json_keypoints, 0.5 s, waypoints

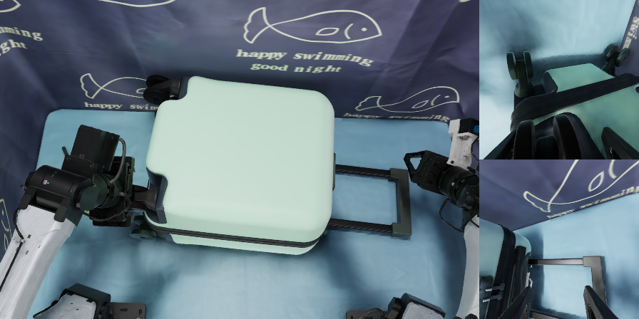R 307 -339 183, 67 30 -68, -7 -89 -45, 53. L 220 232 200, 32 -18 -93, 94 -2 33, 79. Camera -79 10 1061, 40 1 -92, 3 -100 0
{"right": {"points": [227.2, -374.3, 265.0, 309.5, -306.4, 199.2, 304.7, -371.4, 166.5]}, "left": {"points": [181.5, 253.1, 311.8, 267.0, 231.0, 216.6, 173.6, 232.6, 183.9]}}

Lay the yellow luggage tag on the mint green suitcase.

{"right": {"points": [227.1, -374.4, 264.8, 309.3, -307.0, 198.7, 304.7, -370.9, 166.6]}, "left": {"points": [181.4, 307.3, 318.3, 266.0, 284.4, 222.2, 172.1, 296.2, 189.0]}}
